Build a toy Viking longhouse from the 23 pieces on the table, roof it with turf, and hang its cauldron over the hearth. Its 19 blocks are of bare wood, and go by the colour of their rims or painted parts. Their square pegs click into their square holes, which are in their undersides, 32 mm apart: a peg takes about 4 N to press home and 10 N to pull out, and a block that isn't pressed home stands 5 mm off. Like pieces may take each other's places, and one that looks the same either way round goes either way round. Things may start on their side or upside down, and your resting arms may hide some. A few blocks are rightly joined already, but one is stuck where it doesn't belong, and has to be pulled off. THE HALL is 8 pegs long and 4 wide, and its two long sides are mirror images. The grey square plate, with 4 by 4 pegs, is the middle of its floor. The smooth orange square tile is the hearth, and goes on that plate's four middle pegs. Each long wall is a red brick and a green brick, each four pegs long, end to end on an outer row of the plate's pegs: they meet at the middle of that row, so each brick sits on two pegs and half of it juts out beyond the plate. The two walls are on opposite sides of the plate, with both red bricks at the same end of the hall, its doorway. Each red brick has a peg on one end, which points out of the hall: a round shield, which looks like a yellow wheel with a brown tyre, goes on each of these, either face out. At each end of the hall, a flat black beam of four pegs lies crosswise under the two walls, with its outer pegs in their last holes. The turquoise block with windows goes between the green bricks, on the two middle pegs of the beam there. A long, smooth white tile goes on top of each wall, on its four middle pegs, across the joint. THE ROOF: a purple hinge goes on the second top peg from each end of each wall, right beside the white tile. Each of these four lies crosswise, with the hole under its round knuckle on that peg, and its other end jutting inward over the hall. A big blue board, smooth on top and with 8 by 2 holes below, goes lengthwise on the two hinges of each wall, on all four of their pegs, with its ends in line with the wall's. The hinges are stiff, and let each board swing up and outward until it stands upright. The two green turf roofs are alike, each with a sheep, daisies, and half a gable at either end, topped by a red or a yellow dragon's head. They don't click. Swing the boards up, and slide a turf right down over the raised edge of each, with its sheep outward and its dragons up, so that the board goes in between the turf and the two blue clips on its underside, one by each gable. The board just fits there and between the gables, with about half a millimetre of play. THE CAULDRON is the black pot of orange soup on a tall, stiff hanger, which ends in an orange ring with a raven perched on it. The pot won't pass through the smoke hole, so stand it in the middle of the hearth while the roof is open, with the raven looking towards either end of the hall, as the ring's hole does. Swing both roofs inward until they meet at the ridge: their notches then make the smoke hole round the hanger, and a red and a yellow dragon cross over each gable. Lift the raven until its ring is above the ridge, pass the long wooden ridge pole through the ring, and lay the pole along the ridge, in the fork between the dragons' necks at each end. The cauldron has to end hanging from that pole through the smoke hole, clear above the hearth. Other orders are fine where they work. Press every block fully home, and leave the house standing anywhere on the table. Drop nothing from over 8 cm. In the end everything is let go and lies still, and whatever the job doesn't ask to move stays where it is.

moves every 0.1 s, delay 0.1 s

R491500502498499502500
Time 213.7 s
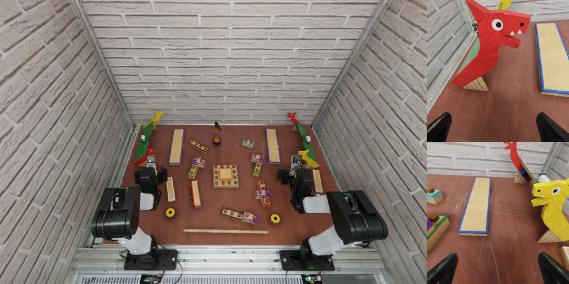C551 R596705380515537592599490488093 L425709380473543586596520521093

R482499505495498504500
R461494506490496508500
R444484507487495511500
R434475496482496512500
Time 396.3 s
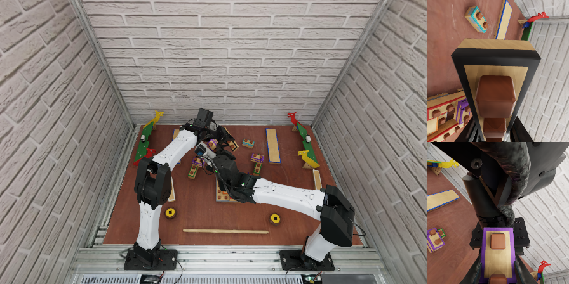C551 R503655373481519596567430527031 L523676395578559522557420518031

R499479502504498507490 L499529499493499505490
R499479502504499507490 L499529499493499505490
R500479502504499507490 L499529499493499505490
R500479502504499507490 L499529499493499505490
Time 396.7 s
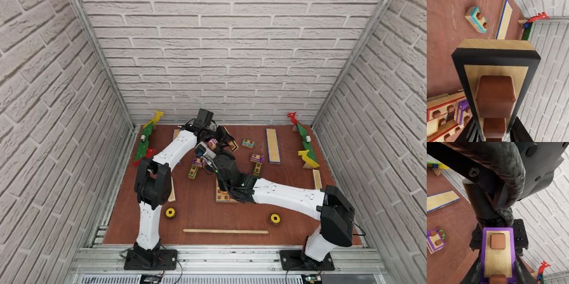C551 R502655373480519596567431527031 L523676395578559522557419518031

R500479502504499507490 L499529499493499505490
R500479502504499507490 L499529499493499505490
R500479502504499507490 L499527499494499505490
R500480502504499506490 L499520498495500504490
R501483502503499505490 L499510497497500503490
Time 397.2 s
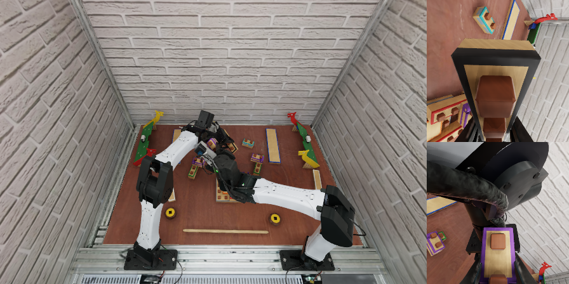C551 R502653373479517596568432527031 L523682395576562520559422521031

R500489501502499503490 L500504497
R500495501 L500502497
L501501497
L501501497
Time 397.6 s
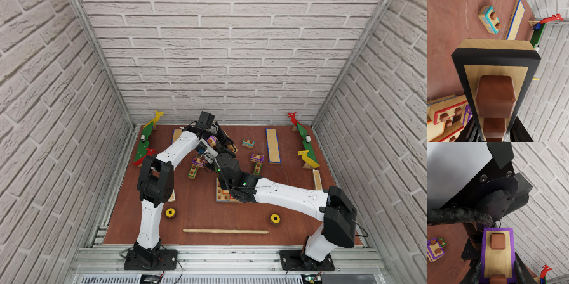C551 R502650372478514596570434526031 L523683395575563520560423522031

L500501497
L500501497
L500501497
L500501498
L500501498
L500501498
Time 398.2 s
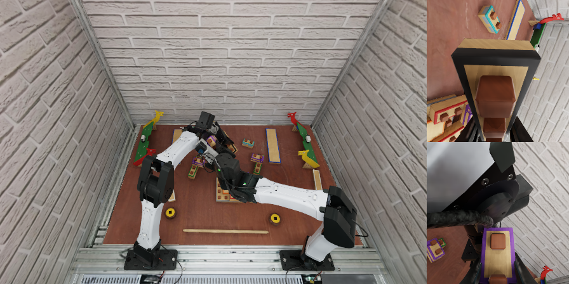C551 R501650372477514596570434526031 L523683395575564520560423522031

L500500498
hold
R509502496498501502490
R516503492497501503490
R534510481492503507490
R550523472487504509490
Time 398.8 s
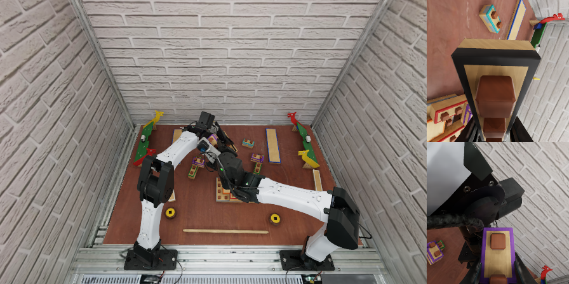C551 R504646371477513597573437526031 L523684395574564519560423523031

R559542467482505510490 L497503492499501502490
R560553466479507512490 L492505485499501504490
R550572471474510515490 L480512467497501509490
R540587476471513517490 L470512451496502514490
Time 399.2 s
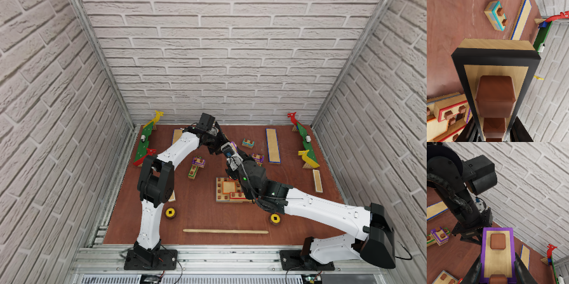C551 R522649361479520596583453528031 L522688392572567517563426525031

R533601480467519520490 L461505439497503516490
R532609480466524522490 L458500436500504517490
R533602480469527522490 L455505433499505517490
R534599479472528520490 L453513432497506519490
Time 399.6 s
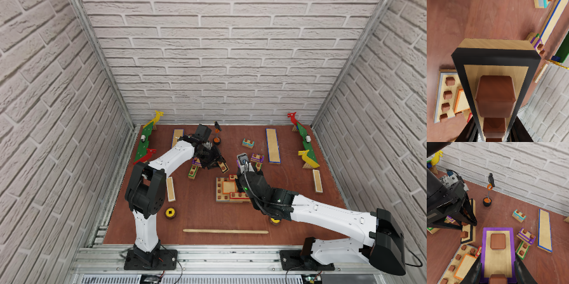C551 R531671356486541590595482523031 L511694373560579509575440528031

R529584482478523513490 L451522435495508521490
R524570485484518508490 L450528437494509523490
R517552490490512502490 L447535441491513527490
R514542492493507499490 L444540444488516531490
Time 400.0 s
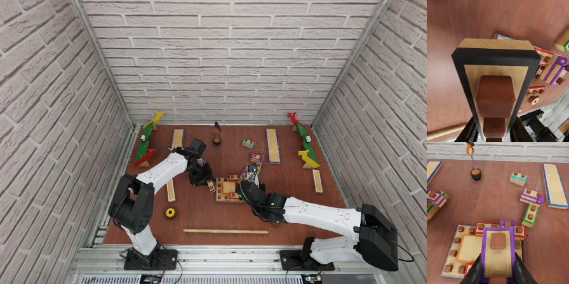C551 R537690352494555583600502506031 L497702353543590499587458525031

R511532494495504497490 L445539451487519532490
R510526495496503496490 L445540453485520532490
R510524495496502495490 L455537463487516525490
R511523495496502494490 L464533471489512519490
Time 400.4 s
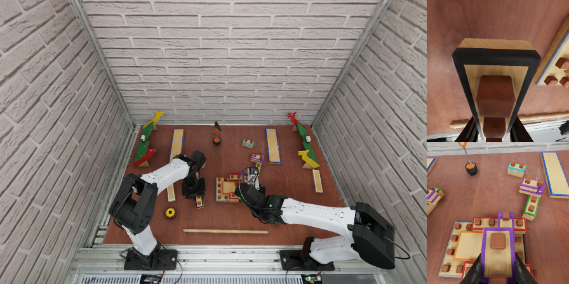C551 R538694352495557582600506502031 L484714340516597484598486513031

R511523495496502493490 L476522482493508512490
R511523494496502493490 L485516489496505507490
R512523494496502493490 L491511493498503505490
R512522494496502493490 L493508494498501503490
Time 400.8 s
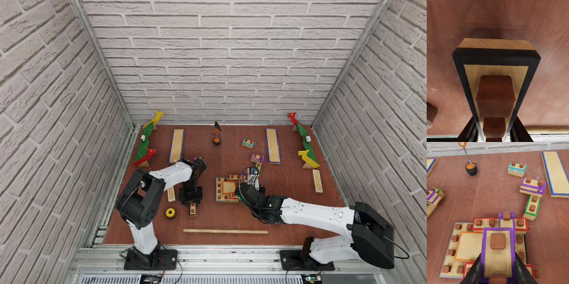C551 R537694352495557582600506502031 L478722335504597477600497505031

R512522494496501492490 L494505494498501503490
R512522494496501492490 L493503494497500503490
R512522494496501492490 L493503493497500503490
R512522494496501492490 L493502493497500503490
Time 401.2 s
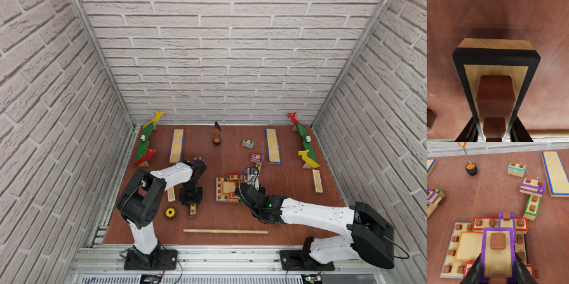C551 R537694352495557582600507502031 L478723336504598478600497505031

R512522494496501492490 L493502493497500503490
R510519495497501493490 L493502492497500503490
R509515496498501494490 L493502492497500503490
R509515496498501494490 L493502492497500503490
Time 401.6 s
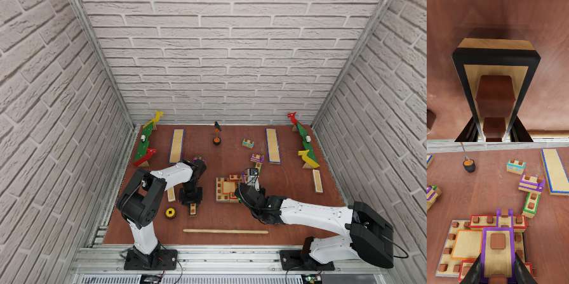C551 R538696352496558581600505502031 L478723336504598478600497505031

R509514496498501494490 L493501492497500503490
R508513496498501495490 L493501492497500503490
R508513497498501495490 L493501493497500503490
R508513497498501495490 L494500494497500503490
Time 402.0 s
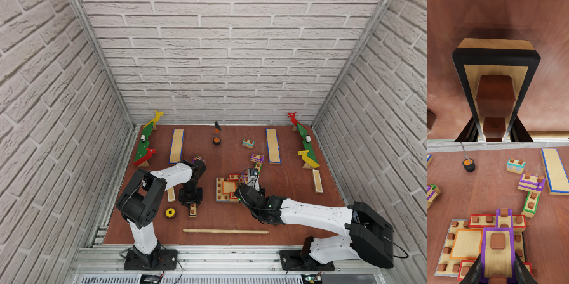C551 R538697351496558581600505502031 L478723335503597478600498504031

R508513496498501495490 L494500494497500503490
R508513496498501494490 L494500493497500503490
R508514496498501494490 L494500493497500502490
R508513496498501494490 L494500493497500502490
R508513496498501494490 L494500493497500502490
R508513496498501494490 L495500493497500502490
R508513496498501494490 L495500494497500502490
R508513496498501494490 L495500494497500502490
R508512497498501495490 L495500494497500502490
R507508498499502496490 L495500494497500502490
R505503499499502497490 L495500494497500502490
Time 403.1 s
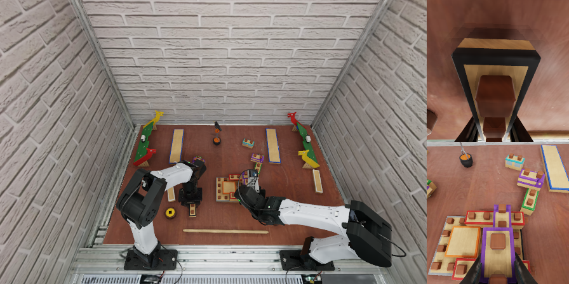C551 R539699351497559580600502502031 L478723335503597478600498504031

R504501499 L495500494497500502490
R504500500 L495500495497499502490
R503499501 L496500496
R502498501 L498500498
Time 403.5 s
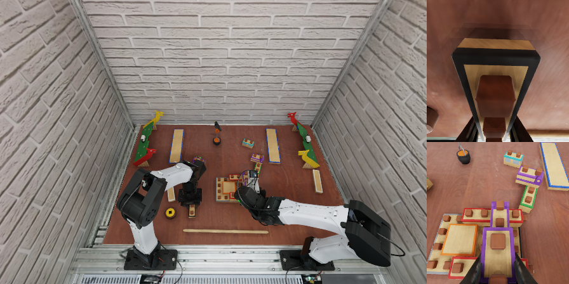C551 R540700350499560580600501501031 L477723334502597476600499504031

R502498501
R502498501
R502498501
R502498501
R502498501 L500503500
R502499501 L500506500501500501490
R502500501 L500508500
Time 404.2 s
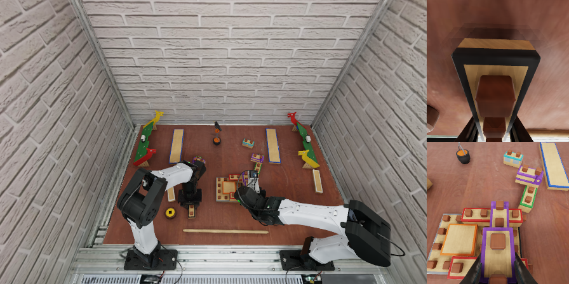C551 R540701350499560580600501501031 L477724334501597475600500504031

R501501501 L500510502
R501502501500500500490 L501507504
R500503501 L502505505
R500505501499500500490 L503502504503499499514
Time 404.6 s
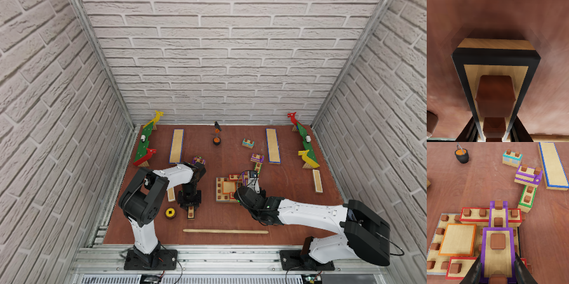C551 R540701350500561580600500501031 L476726333500597474600501504031

R500506501 L502502504502499499514
R500508501 L502501503502499500513
R499508501 L502501504
R499511502 L502501504
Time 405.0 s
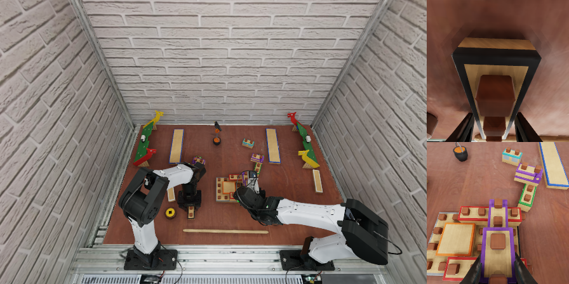C551 R540702351500561579600499500031 L476726333500597474600501504044

R499512502 L503501503
R499511502 L503498504
R498510502 L503496504
R497508503 L503488505
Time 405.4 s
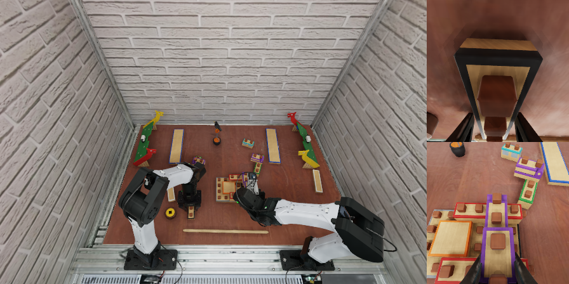C551 R541706351501561579600498500031 L476726333499597474600502504044

R498507502 L503481506
R498504502 L503481507
R498503501 L503479507503500499500
R498502501 L502479505503500499500
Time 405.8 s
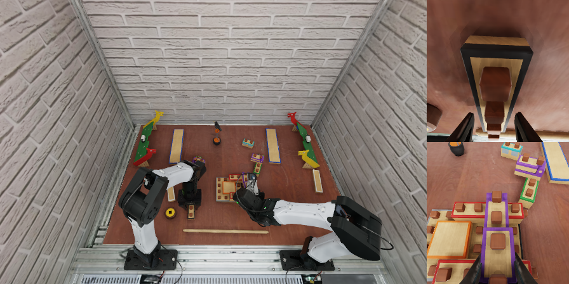C551 R541707351501561579600499499031 L476724333499596473600503504044

R498502501 L502477506503500498500
R498503501 L503477507504500498500
R498503501 L503478507504500498500
R498503501 L503480506504500498500
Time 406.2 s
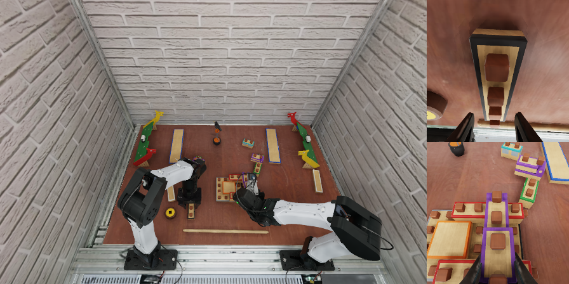C551 R541707351501561579600499499031 L476720334498596472600503504044

R498502501 L502480506504500498500
R498502501 L502480507504500498500
R498502500 L503482507504500497500
R498502500 L503485506504500497500
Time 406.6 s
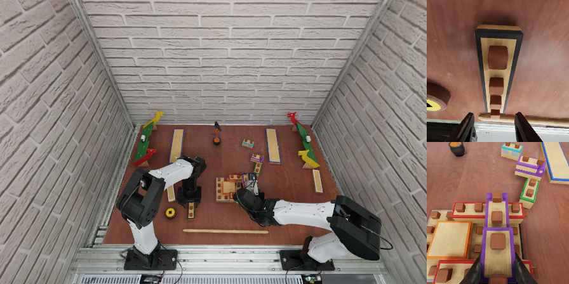C551 R541708351501561579600499499031 L476717334498596472600504504044

R498502500 L503488505504500497500
R498502500 L503488506504500497500
R498502500 L504489506505500497500
R498502500 L504489506505500497500
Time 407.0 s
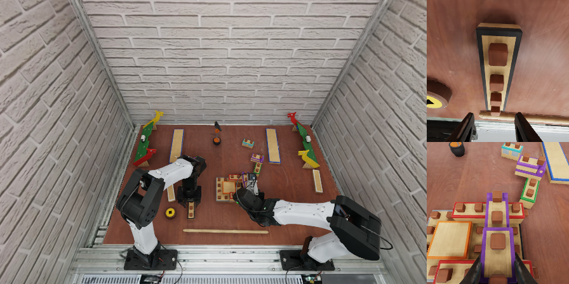C551 R541708351501561579600500499031 L476717334497596472600504504044

L504489507505500497500
L503489507505500497500
L503490507504500497500
L504490506505500497500
L504490506505500497500
L503490506505500497500
L503490507504500497500
L503490506504500497500
